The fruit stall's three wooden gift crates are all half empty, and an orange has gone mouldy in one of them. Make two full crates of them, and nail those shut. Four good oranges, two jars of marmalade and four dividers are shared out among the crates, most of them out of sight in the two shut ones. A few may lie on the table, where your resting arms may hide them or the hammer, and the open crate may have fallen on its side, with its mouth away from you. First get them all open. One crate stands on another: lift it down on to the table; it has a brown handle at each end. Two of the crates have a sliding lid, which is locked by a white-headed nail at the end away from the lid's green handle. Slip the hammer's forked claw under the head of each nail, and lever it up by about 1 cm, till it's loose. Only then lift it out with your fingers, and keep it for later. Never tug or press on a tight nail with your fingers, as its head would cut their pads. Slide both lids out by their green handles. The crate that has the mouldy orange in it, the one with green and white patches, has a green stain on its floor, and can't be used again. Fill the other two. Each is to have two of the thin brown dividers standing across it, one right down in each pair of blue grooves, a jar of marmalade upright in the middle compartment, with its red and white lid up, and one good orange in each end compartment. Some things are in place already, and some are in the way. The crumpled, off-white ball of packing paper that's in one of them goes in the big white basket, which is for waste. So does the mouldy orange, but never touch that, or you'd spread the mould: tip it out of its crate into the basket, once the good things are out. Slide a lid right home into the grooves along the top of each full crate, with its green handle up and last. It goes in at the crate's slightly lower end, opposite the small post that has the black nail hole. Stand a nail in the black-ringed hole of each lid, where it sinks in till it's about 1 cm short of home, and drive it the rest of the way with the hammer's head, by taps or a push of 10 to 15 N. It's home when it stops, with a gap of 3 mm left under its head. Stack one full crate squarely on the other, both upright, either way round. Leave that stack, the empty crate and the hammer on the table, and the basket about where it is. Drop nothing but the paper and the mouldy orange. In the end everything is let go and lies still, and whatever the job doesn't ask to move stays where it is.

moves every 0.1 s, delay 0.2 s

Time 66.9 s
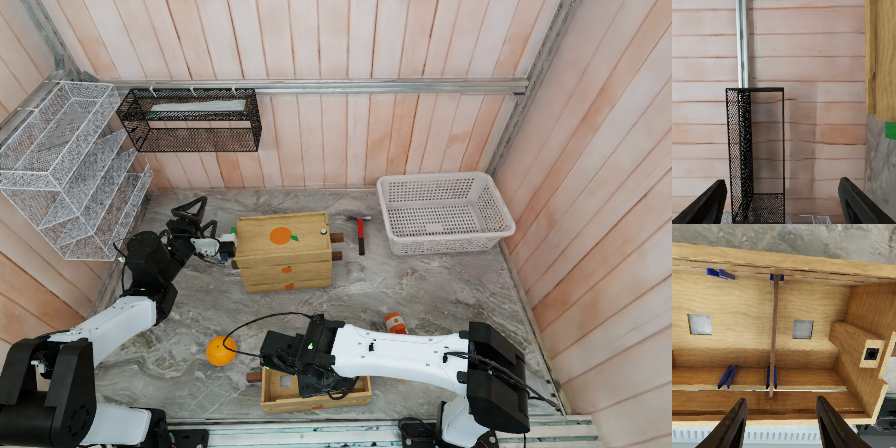C551 R497692306503599515597494523062 L427658389535501594500600499077

R567472518494465497508
R566490521495465500500
R564506522497465501500
R556527517496468501500
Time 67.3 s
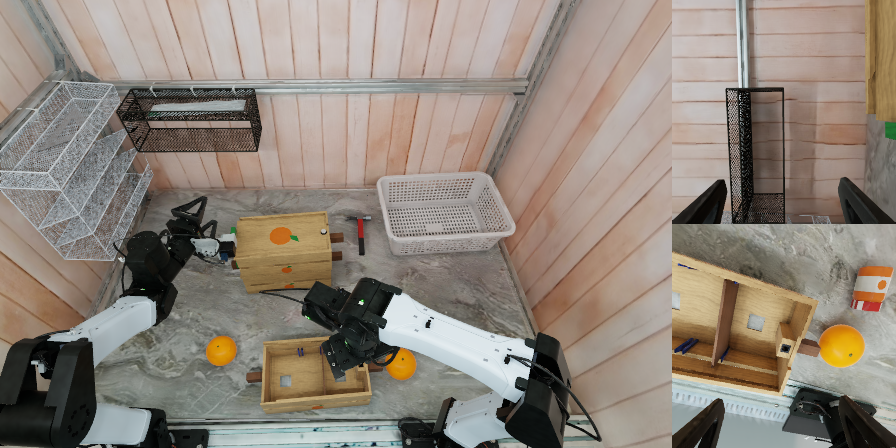C551 R519682314503600509589493545085 L427658389535501594500600499077

R547541514496471502500
R526539509497475503500
R509531509500478505500
R495518510503483506500
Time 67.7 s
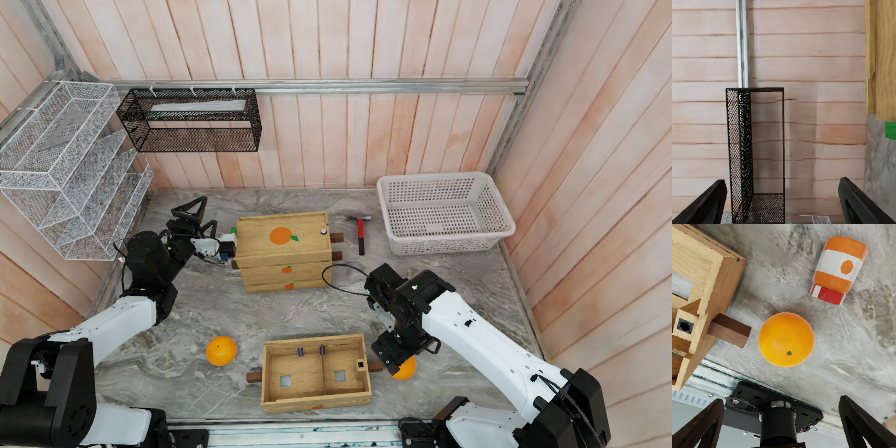C551 R541695316507600498579496561085 L427658389535501594500600499077

R494512509503488506500
R494504509504493505500
R494500508503496504500
R494498507503497504500
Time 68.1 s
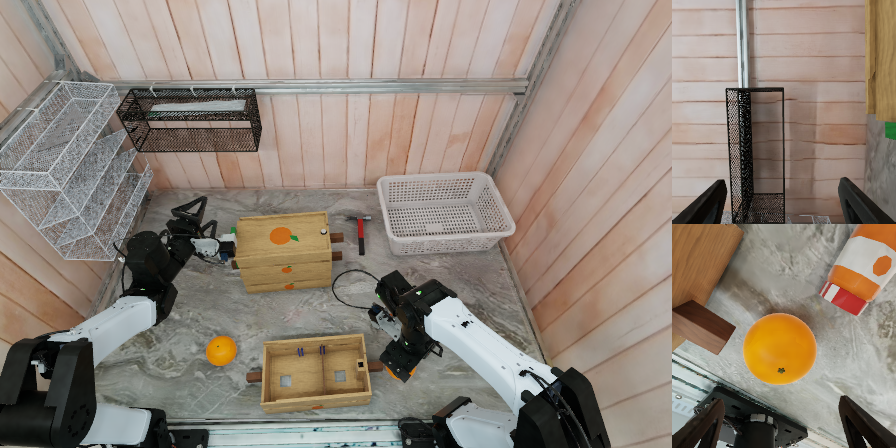C551 R541701316505600498570498571085 L427658389535501594500600499077

R495497505502498503500
R495497505502499503500
R496497504502499503500
R496497504502499503500
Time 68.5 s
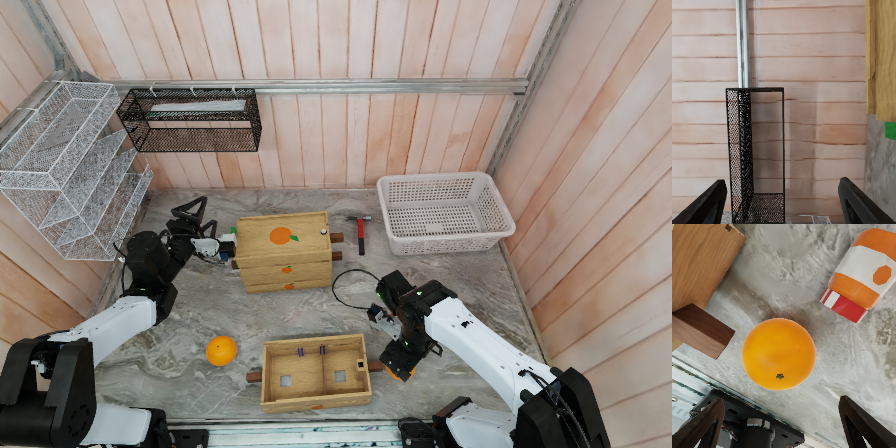C551 R541701317504600499569499573085 L427658389535501594500600499077

R497497504
R498497503
R498497502
R499497502
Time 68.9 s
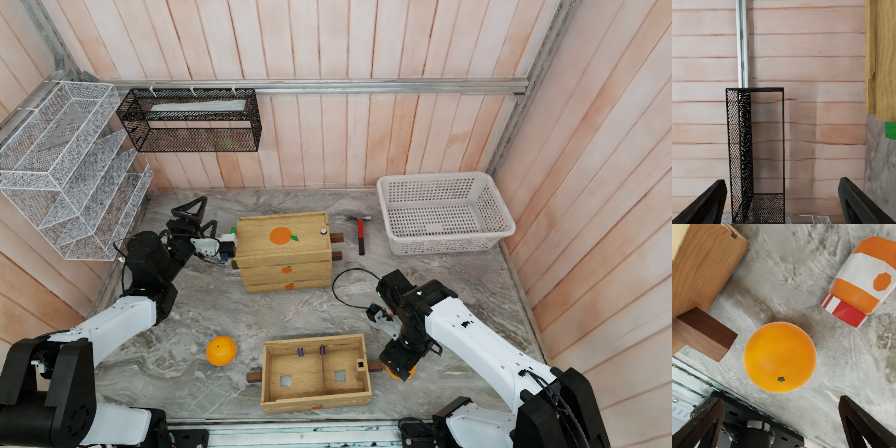C551 R540701317502600499568499573085 L427658389535501594500600499077

R499498502
R499498502
R499499501
hold
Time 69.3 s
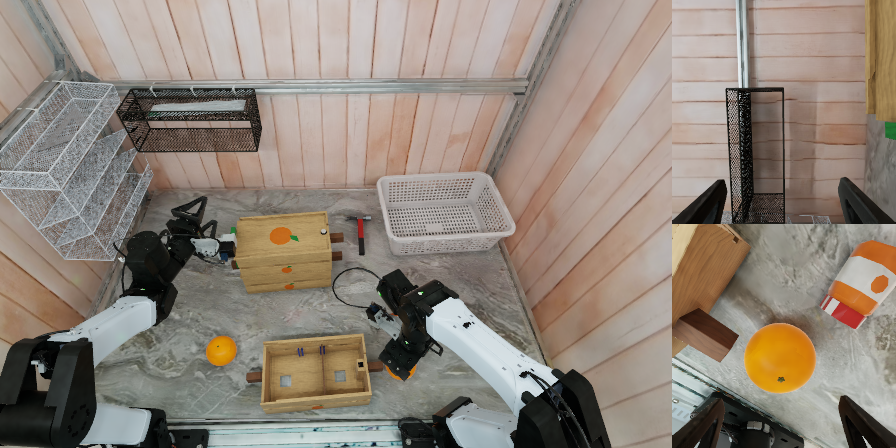C551 R540701318501600500568499573085 L427658389535501594500600499077

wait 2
R497506503501501500500
R495512505502501501500
R495519504
R498525500
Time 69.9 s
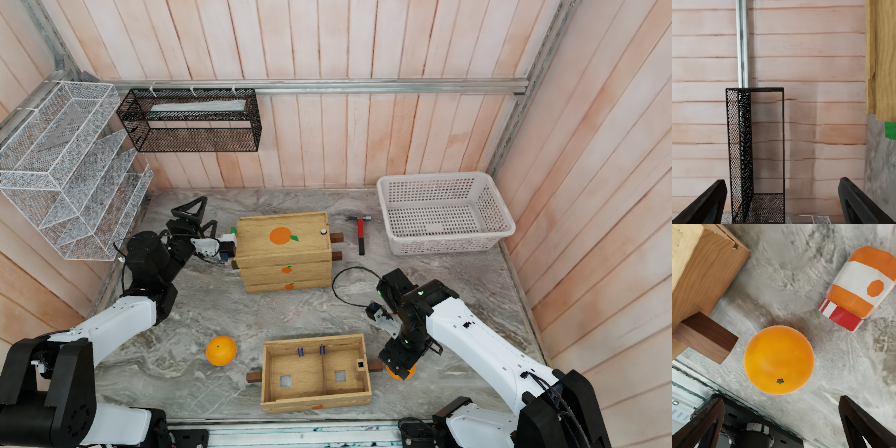C551 R539700319500600502568499573085 L427658389535501594500600499077

R500523497
R500521497
R500519497
R501519496
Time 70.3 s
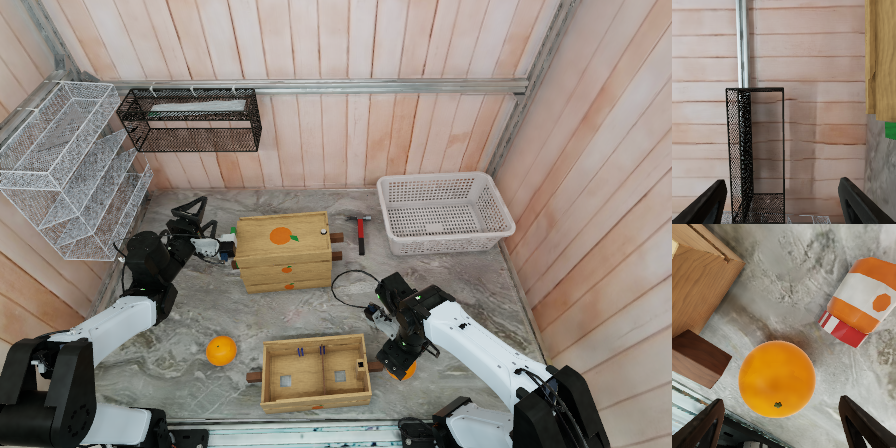C551 R539705320499600504569498573085 L427658389535501594500600499077

R502518495497500499500
R502517495497500499500
R502516494497500498500
R502517494497500498500
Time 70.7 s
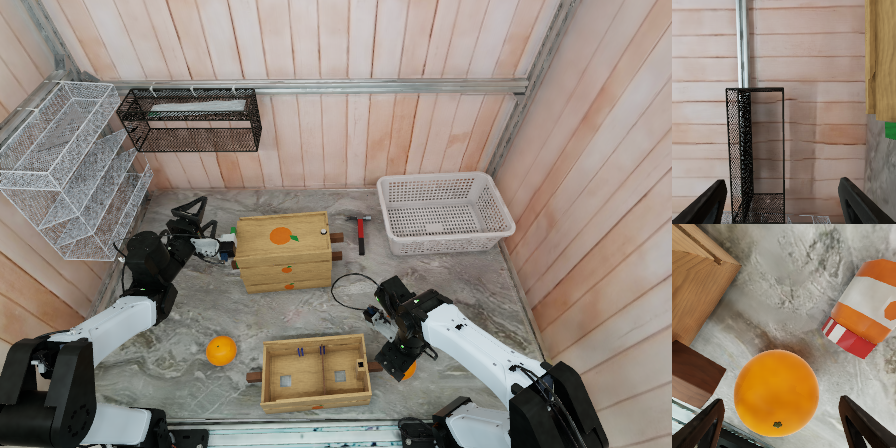C551 R538709320499600504569498573085 L427658389535501594500600499077

R502514495497500498500
R502512495497500498500
R502509496
R502509496
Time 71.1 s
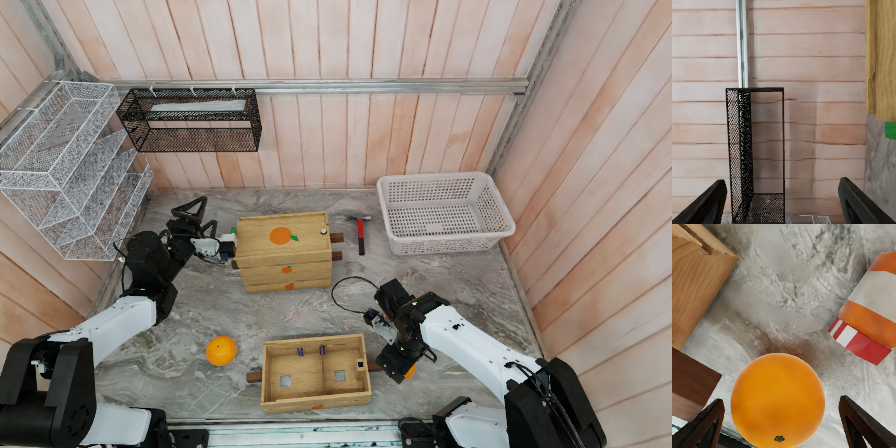C551 R539711319499600503569499573085 L427658389535501594500600499077

R502509496
R502509496
R501507497
R501504498
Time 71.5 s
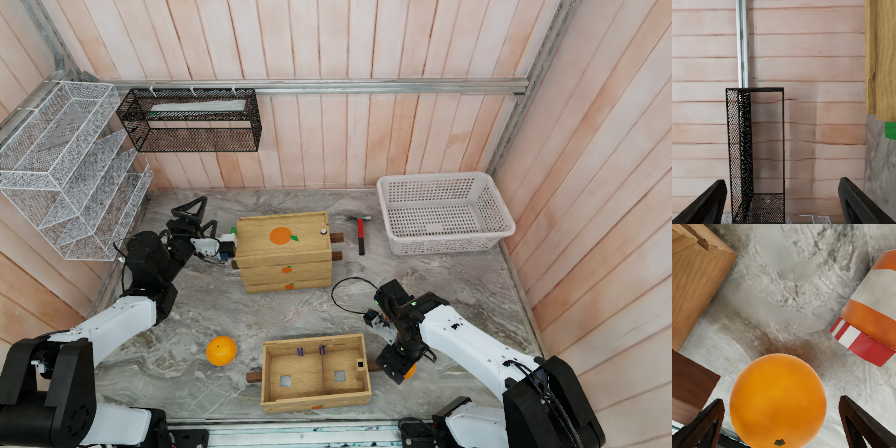C551 R539712319500600501569499573085 L427658389535501594500600499077

R500501499
hold
hold
R500500499500501500495
